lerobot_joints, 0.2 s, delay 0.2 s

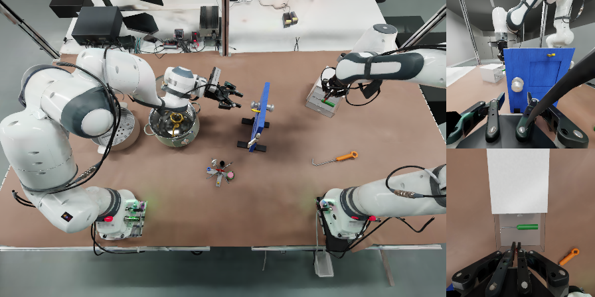R joints 6 1 -3 -135 0 136 36, 502 -498 179, 0 -1 -100, -52 -85 0, 5. L joints -37 34 0 -104 -97 119 136, 463 -57 205, -20 -94 -28, -98 21 0, 56. Camera -51 22 935, 35 1 -94, 0 -100 -1
{"right_j1.pos": 5.8, "right_j2.pos": 0.9, "right_j3.pos": -3.2, "right_j4.pos": -134.7, "right_j5.pos": 0.1, "right_j6.pos": 136.2, "right_j7.pos": 36.2, "right_grip.pos": 6, "left_j1.pos": -36.7, "left_j2.pos": 33.9, "left_j3.pos": -0.2, "left_j4.pos": -103.9, "left_j5.pos": -97.4, "left_j6.pos": 118.9, "left_j7.pos": 136.3, "left_grip.pos": 65}

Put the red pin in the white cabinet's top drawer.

{"right_j1.pos": 6.2, "right_j2.pos": 1.1, "right_j3.pos": -3.1, "right_j4.pos": -134.9, "right_j5.pos": 0.8, "right_j6.pos": 136.3, "right_j7.pos": 36.0, "right_grip.pos": 0, "left_j1.pos": -36.7, "left_j2.pos": 33.9, "left_j3.pos": -0.2, "left_j4.pos": -103.9, "left_j5.pos": -97.4, "left_j6.pos": 118.9, "left_j7.pos": 136.3, "left_grip.pos": 65}
